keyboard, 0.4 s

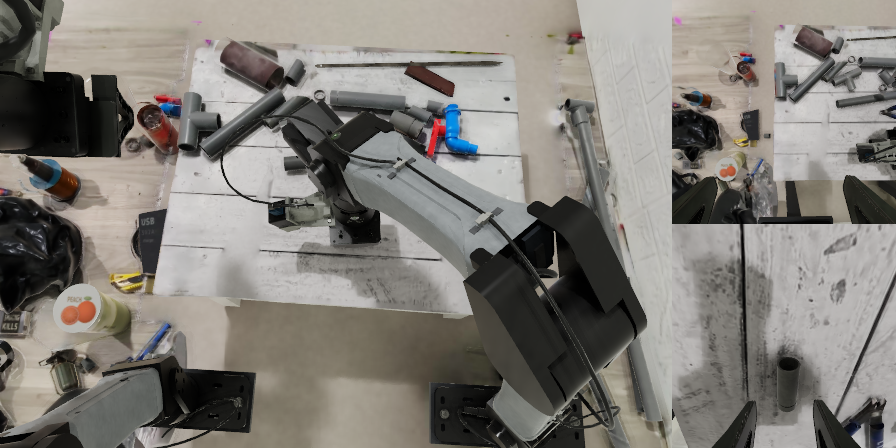R 18 684 199, 3 100 -3, -5 3 100, 41. L -256 414 234, 5 88 47, 100 -2 -6, 92. Camera 721, -1 96 29, 100 1 0

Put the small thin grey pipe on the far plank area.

R> f10 s2 e1
